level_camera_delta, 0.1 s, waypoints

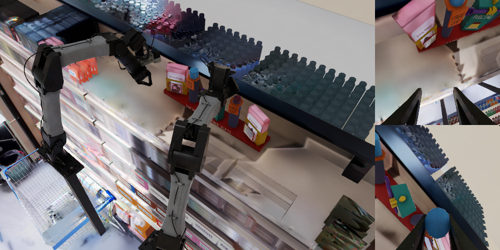R 167 787 886, 39 48 79, 78 -62 -1, 39. L -174 823 970, 41 89 19, 50 -4 -87, 59. Camera 1023, 0 75 66, 100 0 0

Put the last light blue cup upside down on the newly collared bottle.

R508508495496501499495 L500500500500501500501
